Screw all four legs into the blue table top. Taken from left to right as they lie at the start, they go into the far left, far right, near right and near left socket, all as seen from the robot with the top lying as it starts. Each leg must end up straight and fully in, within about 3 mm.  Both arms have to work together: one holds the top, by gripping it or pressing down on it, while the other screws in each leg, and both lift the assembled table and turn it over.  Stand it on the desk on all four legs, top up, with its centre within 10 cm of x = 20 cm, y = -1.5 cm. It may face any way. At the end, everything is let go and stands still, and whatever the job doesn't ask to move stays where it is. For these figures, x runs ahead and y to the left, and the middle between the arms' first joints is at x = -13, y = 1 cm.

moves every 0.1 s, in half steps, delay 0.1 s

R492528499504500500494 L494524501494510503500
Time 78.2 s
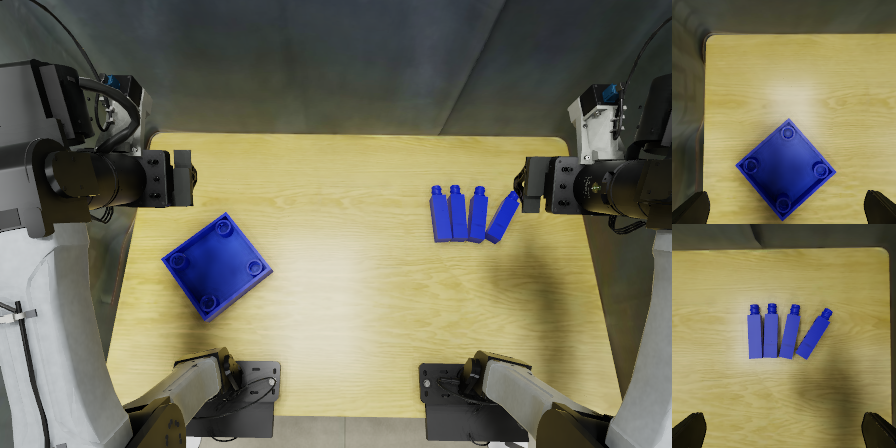C570 R574619306499589546600502500092 L439618308501588548600500499092

R484558498508498499494 L490548503489520505500
R478570494510498499500 L485562505485526507500
R475566490512500499493 L485564509487532507500
R475564490514502501493 L485564509487536509500
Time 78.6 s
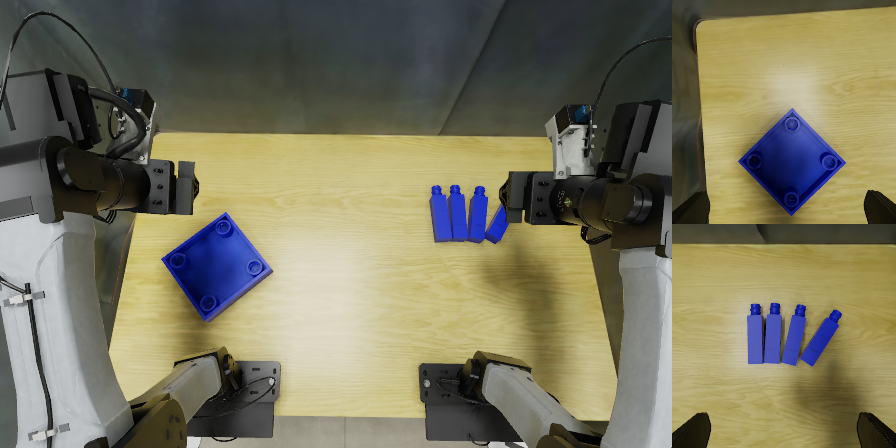C570 R572630307498588548600502502085 L437627308502591541600501491092

R477564490514502501500 L487562507487536507500
R479568492512502501494 L487562509487536507488
R478568494512502499494 L485562509487536507488
R479568492512502501500 L485562509489536507494
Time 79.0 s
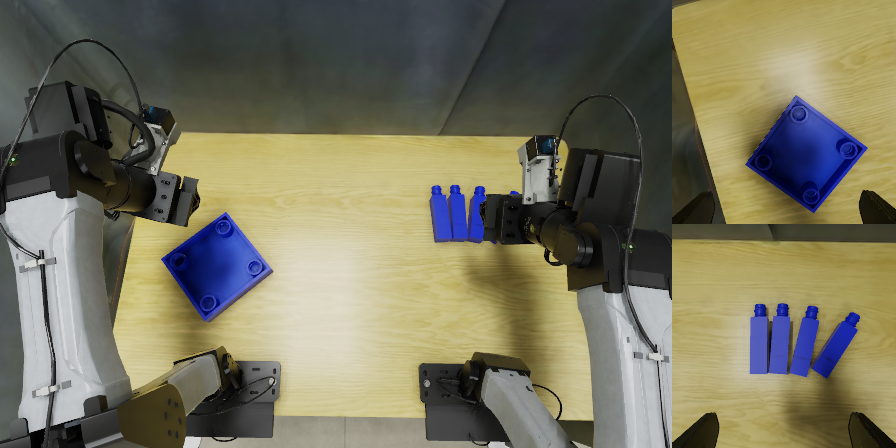C570 R568643306497584554600501504076 L435638308505595531597503475084

R481568492512504501493 L483564508487536507490
R480568494514504501493 L483564506487536509490
R480568494512504499500 L483564506487534509495
R480570494512504499494 L479566506487534509485
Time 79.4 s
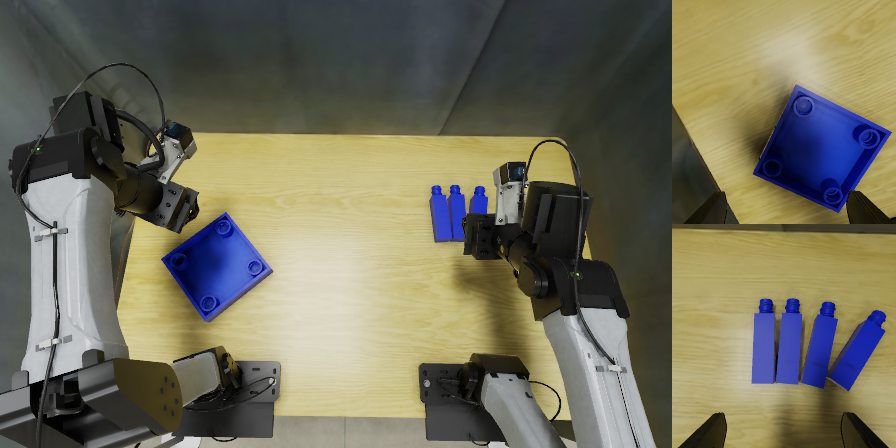C570 R564657306496580560600501505068 L433649309507597522591503458072

R482570496512504499494 L475566506485534511486
R484568494512504501500 L476566504485534511493
R484570494512504501493 L476570502485534511488
R482570496512504501493 L476574502485534513488
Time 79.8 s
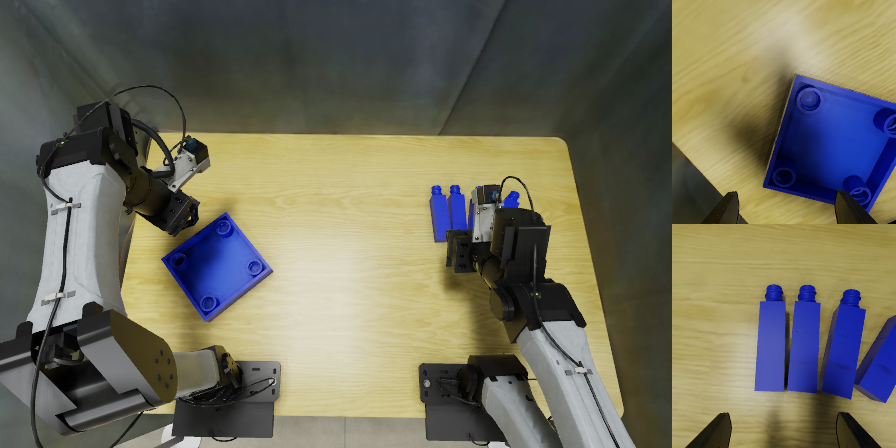C570 R560670305496576565600500506061 L430660310507599512582501443055

R482570496510504501500 L476572502485532511494
R492546495506506501500 L482548500489524509500
R501522494500506500500 L486542499491520507490
R504500502502506500500 L488540501495516508490
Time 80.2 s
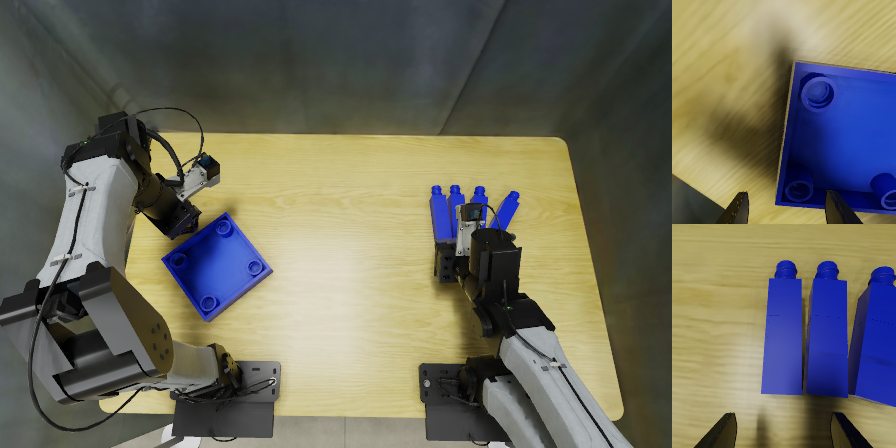C570 R557681304495573568600500507056 L428670310504600504573499432044

R501492506504504500500 L490546501493516505495
R501492506 L494534499494512503500
R499492506 L496528500496510504500
R499492506 L496524502498508504500
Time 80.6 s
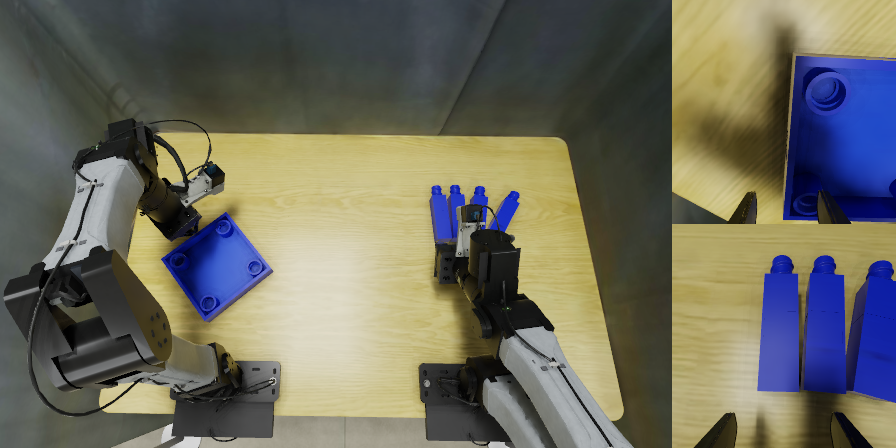C570 R557682304496573568600500506056 L427676309503600500569499427037

R499492506 L496526502498506504500
R499492506 L498526500498506502500
R499492506 L498524500498506502500
R499494506 L500522502498506502500
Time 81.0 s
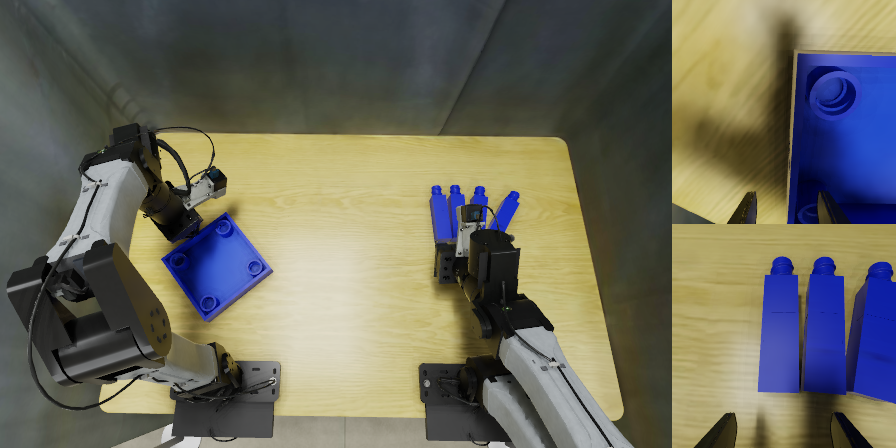C570 R557682304496573568600500506056 L426679309502600500567499426037

R500494504 L500522502498506502500
R500496502 L500518502
L500512502
L500508502
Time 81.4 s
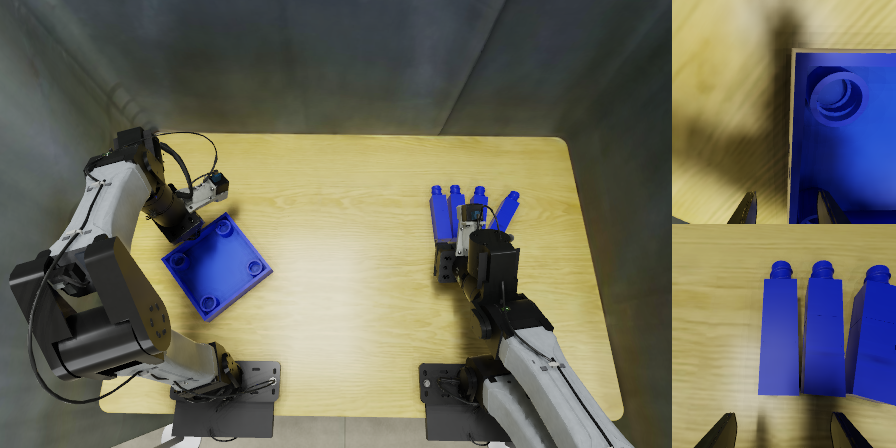C570 R557681304497572569600500505056 L426682309502600498566498425037

L500506502
L500506502
L500506504
L500504504
L502504502
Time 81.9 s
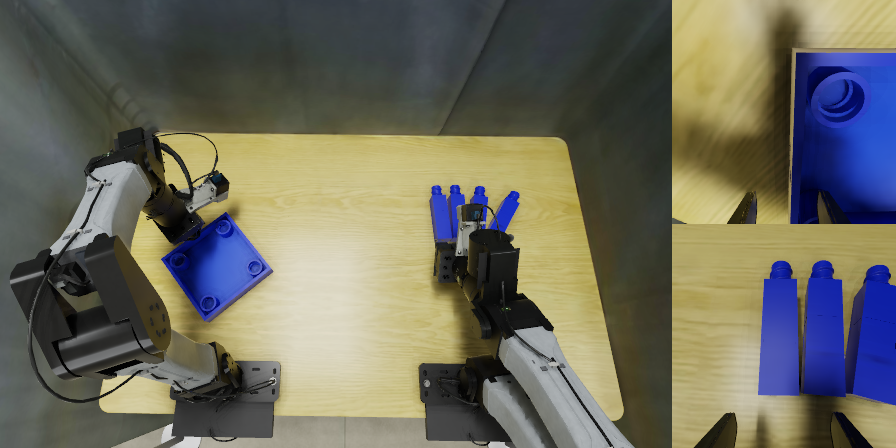C570 R557681304497572569600500505056 L426682309501600499565498424037

L502504502
L502504502
L502504502
hold
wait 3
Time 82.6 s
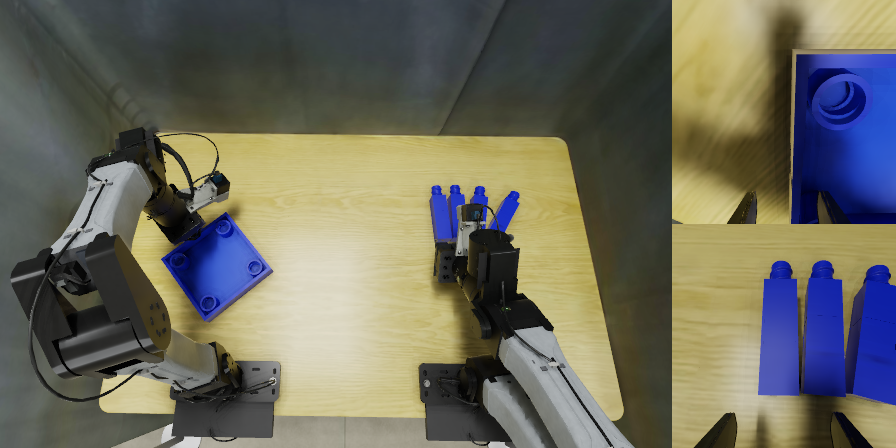C570 R557681304497572569600500505056 L426683309501600499565498424037

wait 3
R500518500502500498500
R498536498504500498500
R499562492500502498500
R500586480492502495500
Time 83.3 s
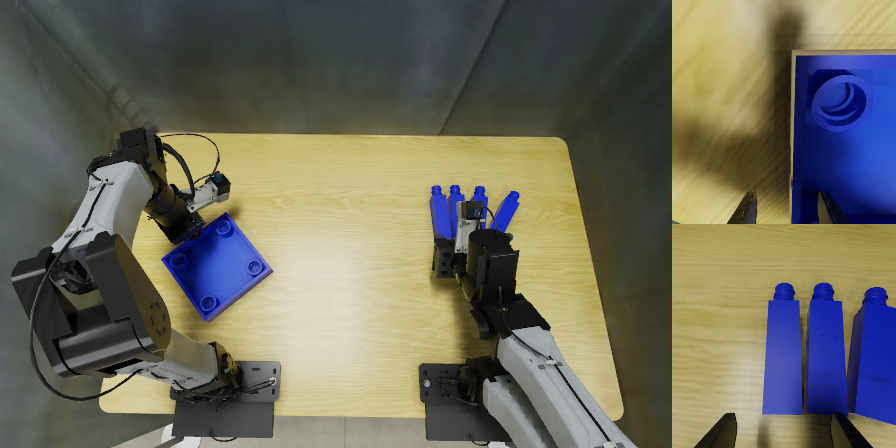C570 R556681307496567574600500505056 L426683309501600498565498424037

R503568494492504495500
R506550505490504497500
R506532517490502497500 L500510498
R505518527494502499500 L501522494
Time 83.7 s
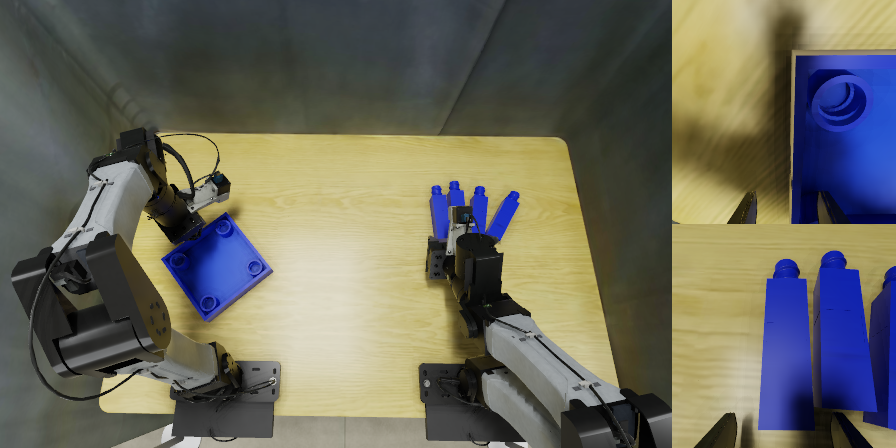C570 R556689308497568573600499505056 L426683309501600499565498424037

R502500542 L501530488502500500500
R501490548 L503532486
R501494536 L501524488502502498500
R502498524 L501518494
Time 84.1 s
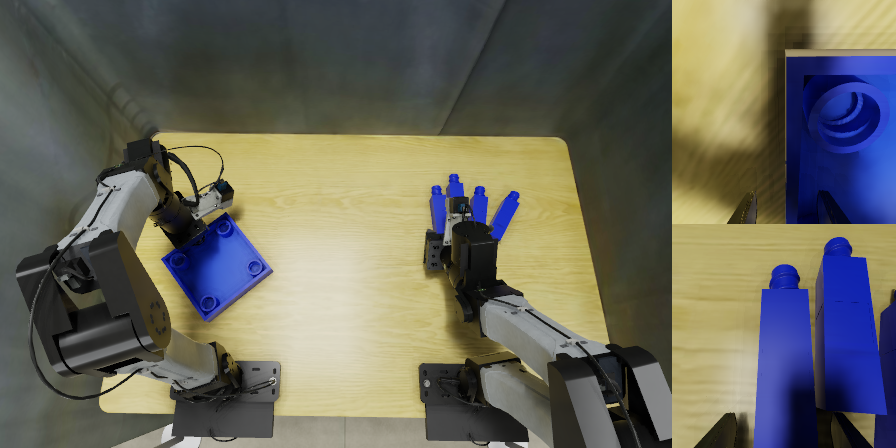C570 R555690313498569572600499504056 L427689308501600500564499423037

R502500516 L500512498
R503500512 L500512498
R501498512 L498508498
R501498510 L500504498
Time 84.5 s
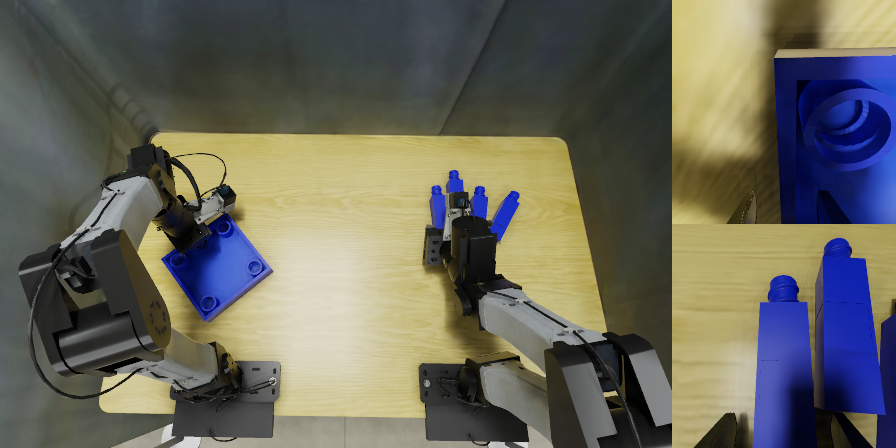C570 R556690315499569572600499503056 L427691307500600500563500423037

R503498508500498500460 L500500500500498498464
R501500508500498500460 L500498500500498498464
R501500508500498500467 L498498500502498498488
R501500508500498500472 L498498500500498498495
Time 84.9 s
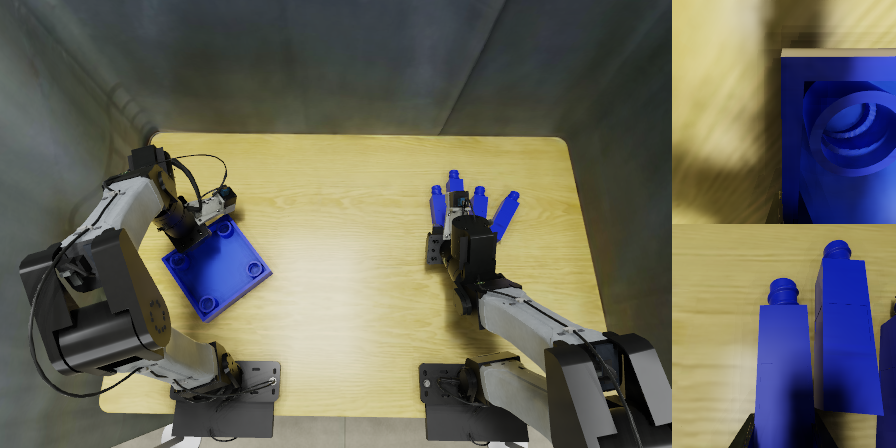C570 R556690315499569572600499503029 L427692307500600500563500422006

R501500508500498500472 L500498500500498498495
R501500506500498500472 L500498500500498498495
R502456504 L516470498498486498495
R502410502 L532440497494476499495
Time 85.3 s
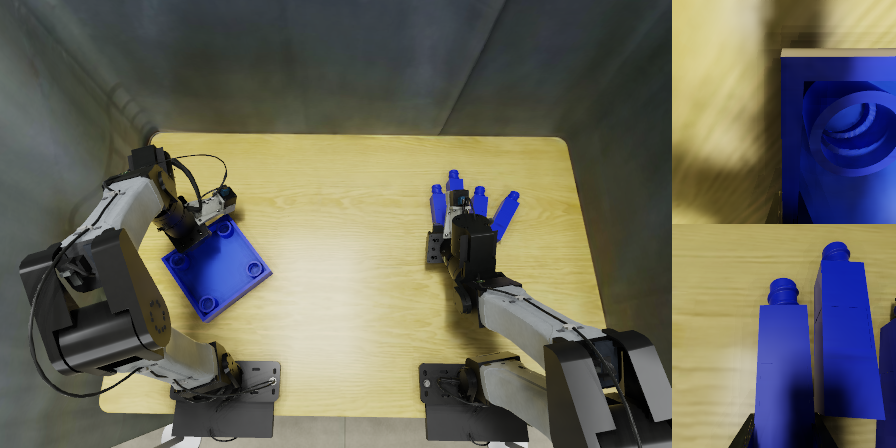C570 R556690316499570571600498503029 L427692307500600500563500423006

R499386506493504505490 L552436503498464500495
R498378518491510513490 L556438523512454505495
R498412518493510513490 L540448528516456506495
R497432512488516517490 L546454519512450503495
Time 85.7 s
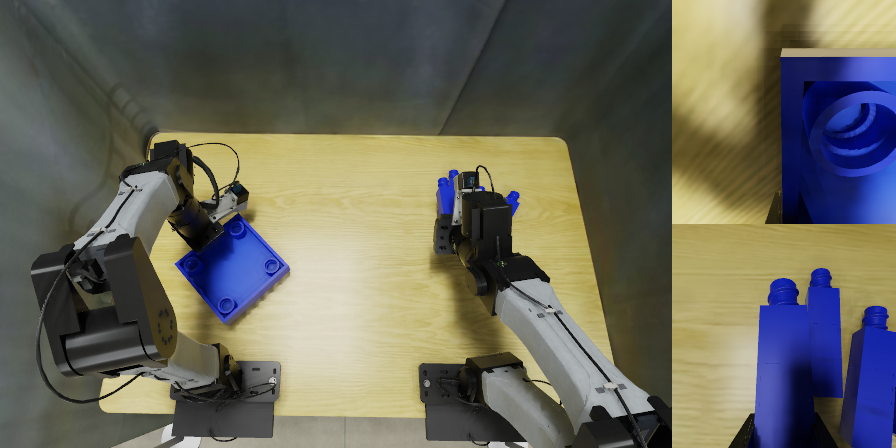C570 R556675315500577564600499501029 L436687305501600494571495430006

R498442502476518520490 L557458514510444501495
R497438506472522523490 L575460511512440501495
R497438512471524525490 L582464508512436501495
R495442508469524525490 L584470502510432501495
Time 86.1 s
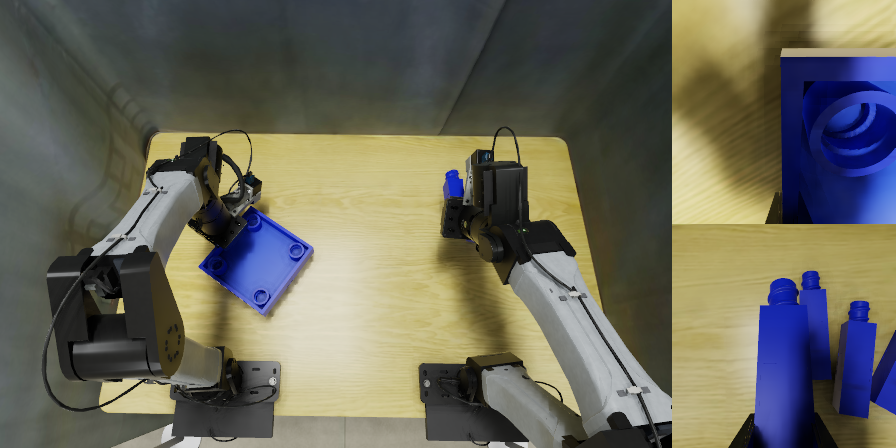C570 R557665315499586550600506492029 L446685305499600495584498446006

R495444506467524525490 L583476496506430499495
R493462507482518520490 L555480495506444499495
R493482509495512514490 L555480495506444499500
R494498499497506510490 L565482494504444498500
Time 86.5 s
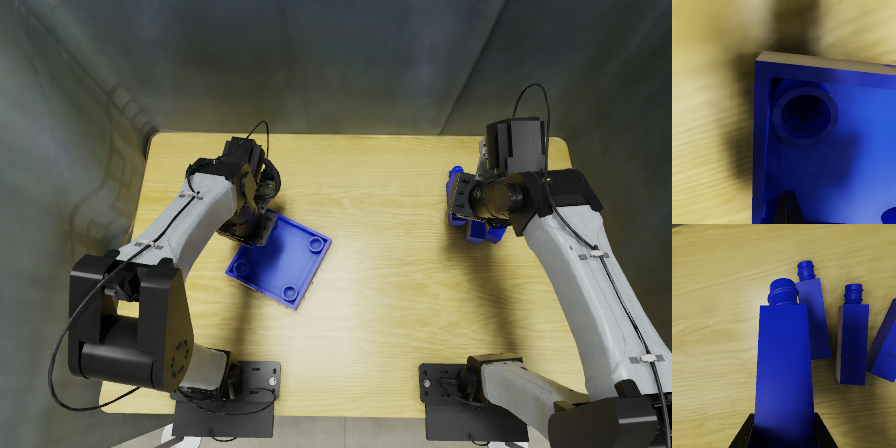C570 R557657316495593537597513481029 L459684305498600496595501468000

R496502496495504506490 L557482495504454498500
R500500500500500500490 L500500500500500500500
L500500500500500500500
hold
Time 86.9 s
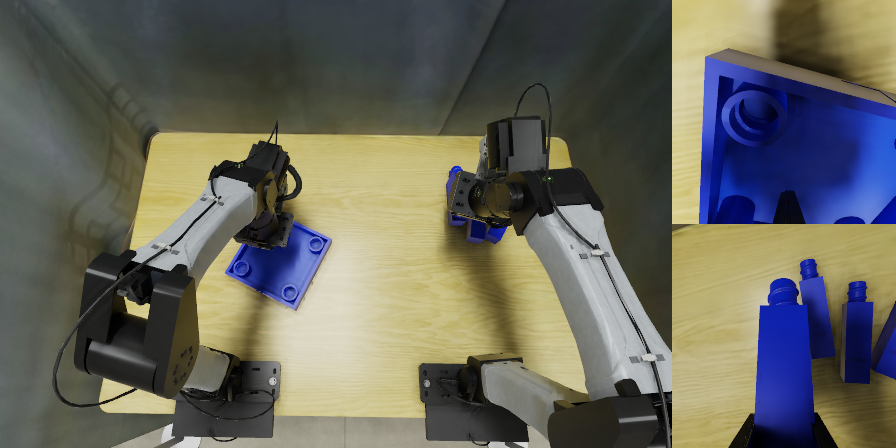C570 R556657316494593537597514480029 L466684303498600496598502479000

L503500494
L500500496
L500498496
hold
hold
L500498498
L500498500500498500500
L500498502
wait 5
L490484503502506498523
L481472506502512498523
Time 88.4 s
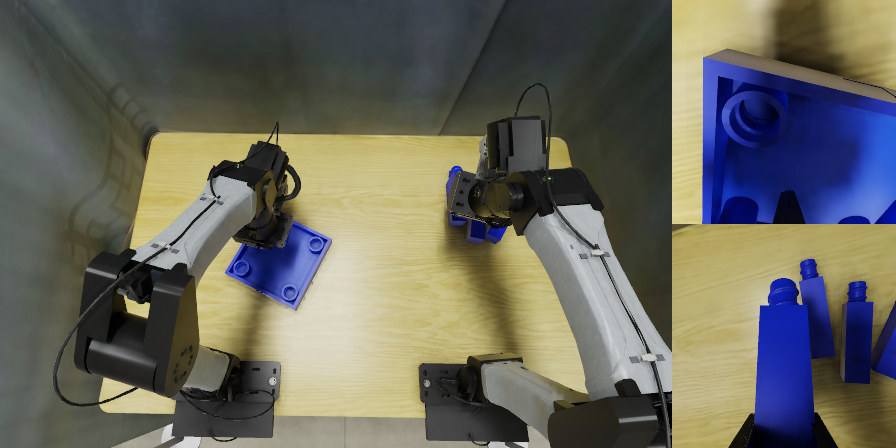C570 R556657316494593537597514480029 L466685303498600496598502478004

L469472513506520497521
L462474522511524495508
L463474525515526495500
L476476518512522497500
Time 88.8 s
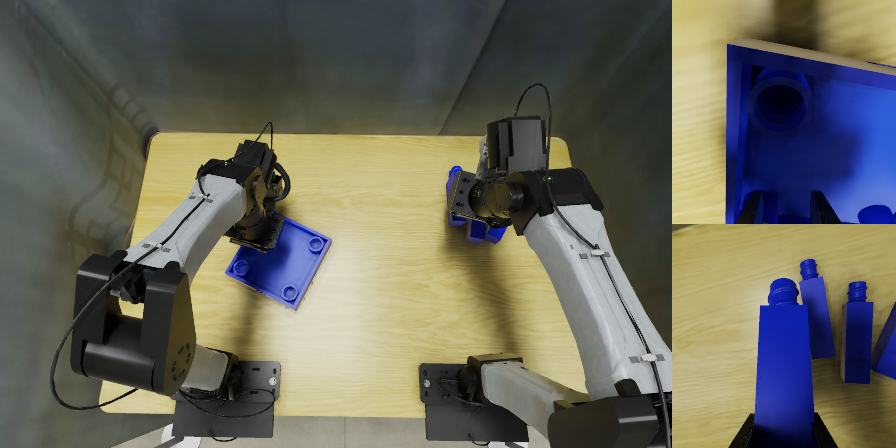C570 R556657316494593537597514480029 L461684303497600494596501471029

L480480516512520497507
L479482514510518497507
L477484514510516497500
L479484514510516497500
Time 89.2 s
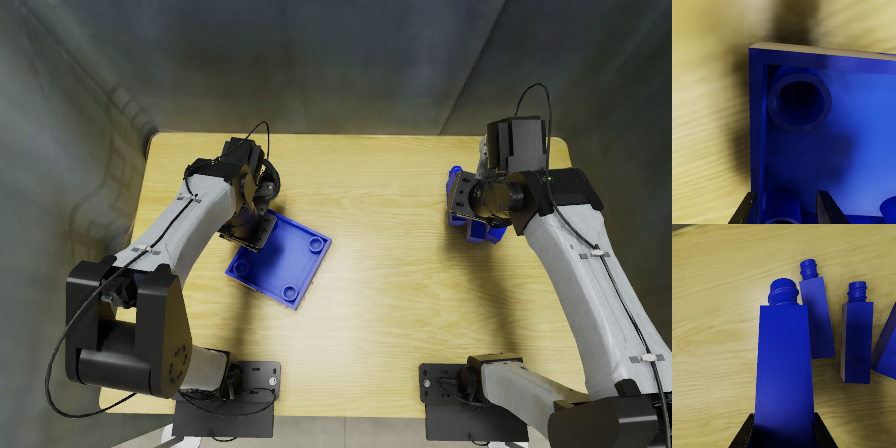C570 R556657316494593537597514480029 L458683304498600496593500463036

L479486512511514495500
L479486512511514495500
L485486511511512495500
L493488507508510497500
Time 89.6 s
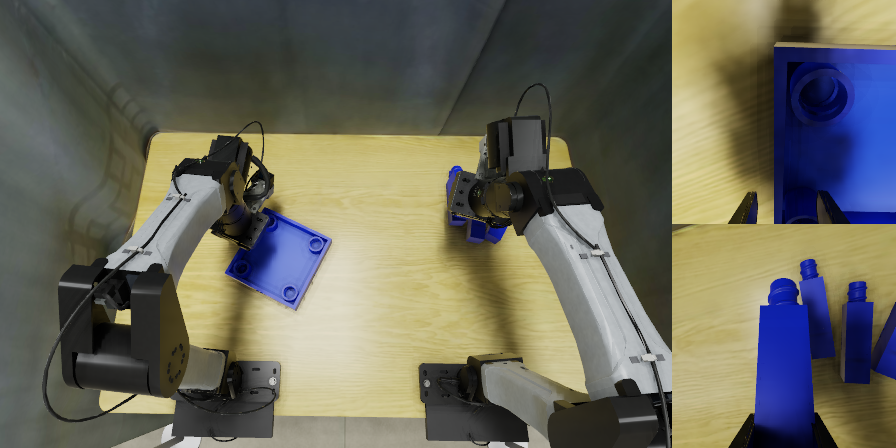C570 R556657316494593537597514480029 L454683305499600498591500458036

L498490504506506497500
L498490504506504497500
L498490504506502497500
L498490504506502497500
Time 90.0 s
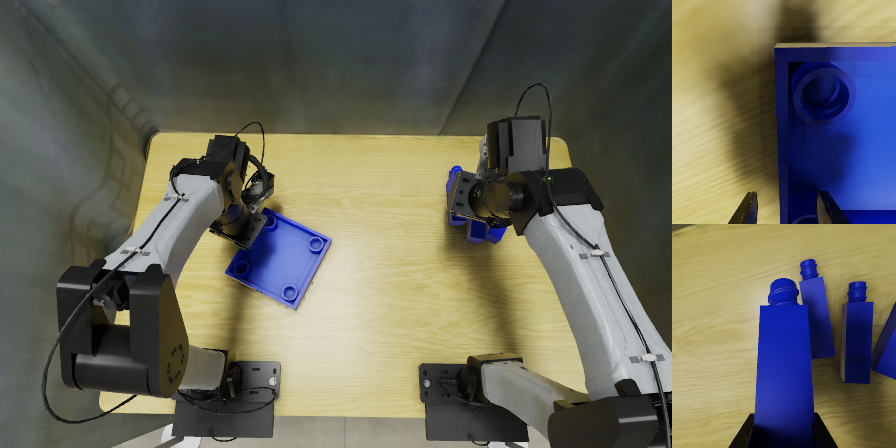C570 R556657316494593537597514480029 L454682305499600498589500455036

L498490504506500497500
L498490504506500497500
L498490504506500497500
L498490504506500497500
L498490504506500497500
L500490502506500497500
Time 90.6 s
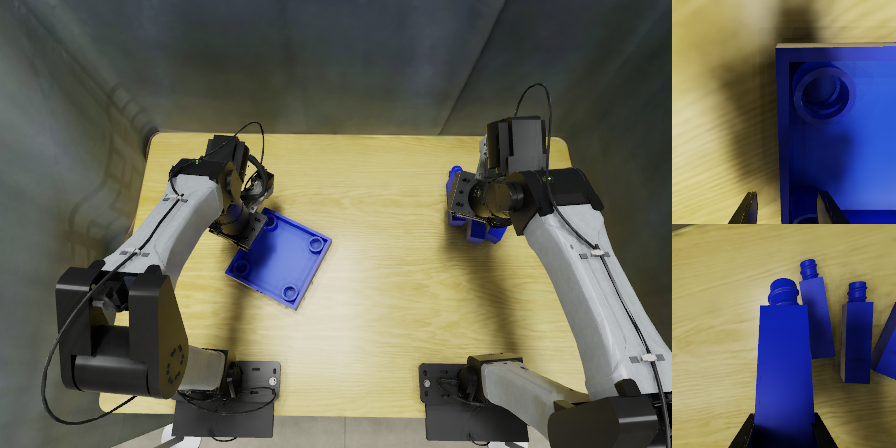C570 R556657316494593537597514480029 L454682306499600499589501455036

L500494500
hold
hold
hold
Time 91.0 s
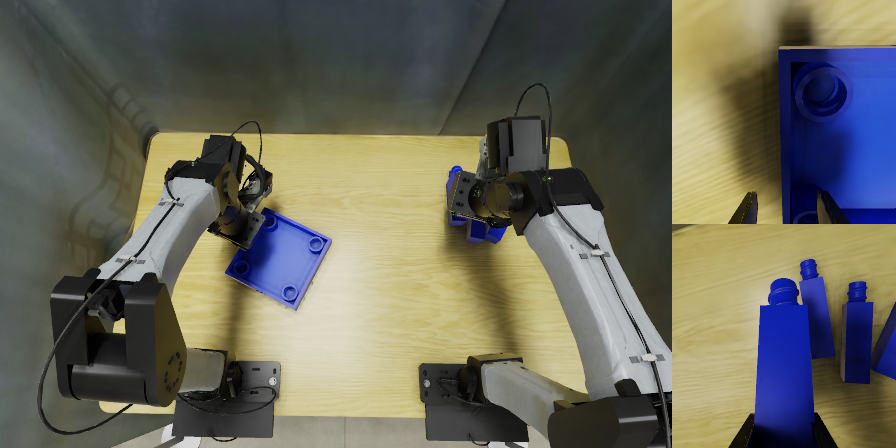C570 R556657316494593537597514480029 L454681306500600501589501455036

hold
L500510500
L500520500
L500528498
L498532496
L498536496
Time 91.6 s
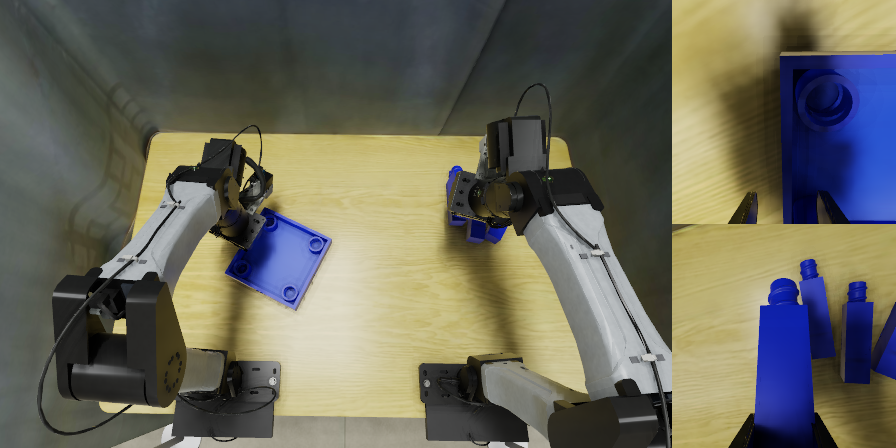C570 R556657316494593537597514480029 L454684306500600504589501455036

L499538494494500499500
L499536492492500499500
L499534492492500499500
L499530494492500499500
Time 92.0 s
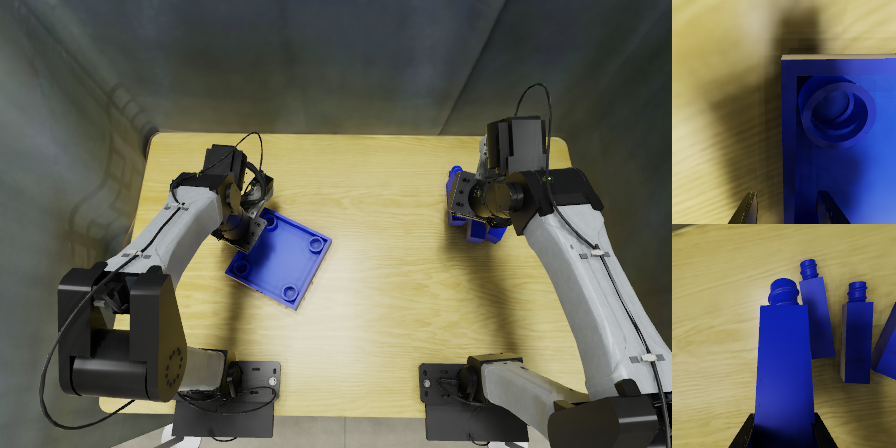C570 R556657316494593537597514480029 L454687307501600505589501455036

L499528494492500499500
L501522494494500501500
L501518492494500501500
L501514494494500501464
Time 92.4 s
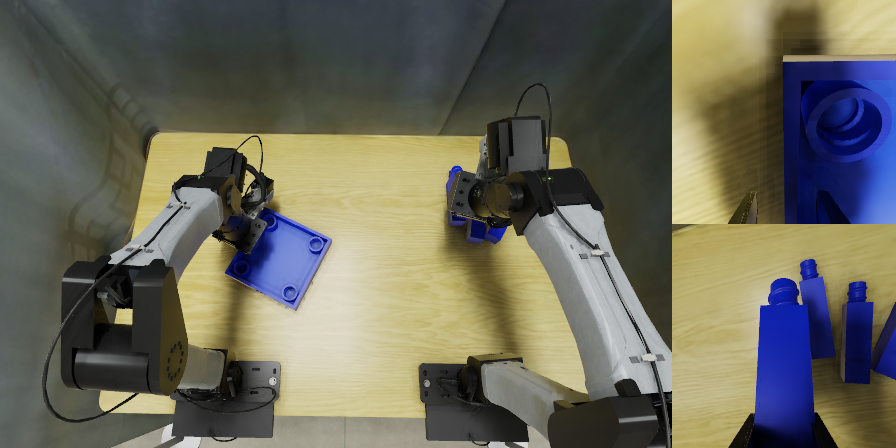C570 R556657316494593537597514480029 L453689306501600504589501455036

L501512494494500501464
L501512494494500501488
L501512494494500501495
L500512496494500501495
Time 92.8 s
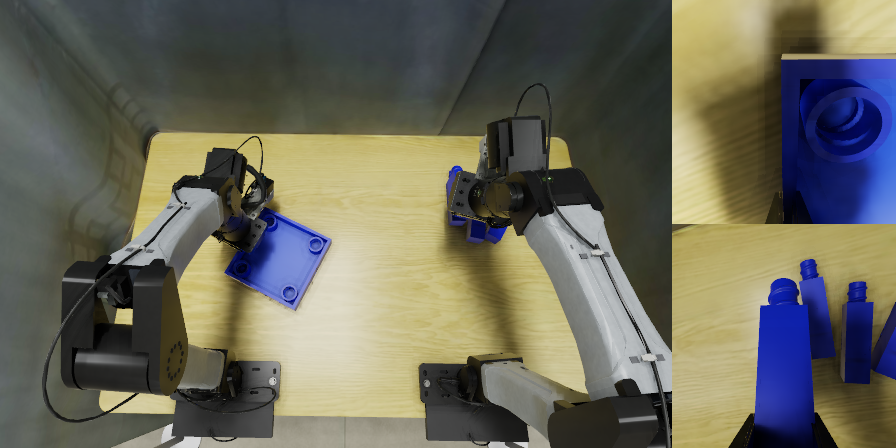C570 R556657316494593537597514480029 L454690306501600504589501455006

L501512494494500501495
L517482494490490503495
L531452491485480505495
L555446497490464503495
L573452517504452502495
L581468514506444503495
